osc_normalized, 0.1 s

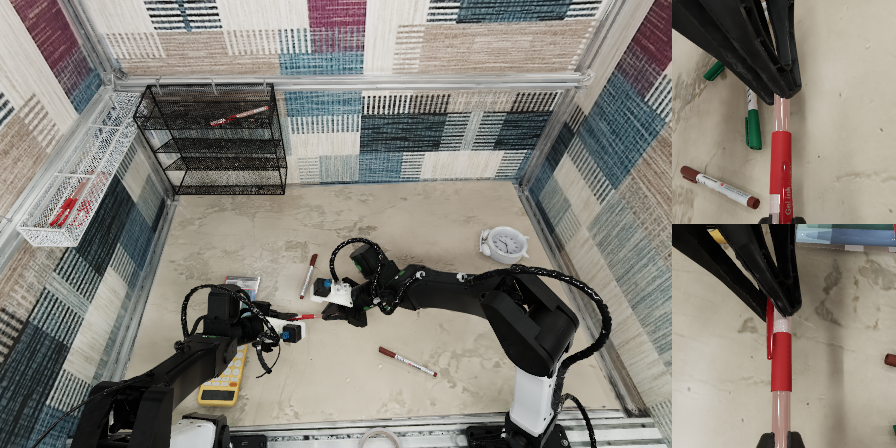R 268 74 74, -4 76 -65, 100 2 -3, 7. L 260 160 75, 44 -72 -54, -78 1 -63, 10. Camera -113 56 880, 63 -1 -78, -3 -100 -1

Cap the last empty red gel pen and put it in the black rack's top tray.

[0.000, 0.000, 0.000, 0.000, 0.000, 0.000, 1.00, 0.000, 0.000, 0.000, 0.000, 0.000, 0.000, 1.00]
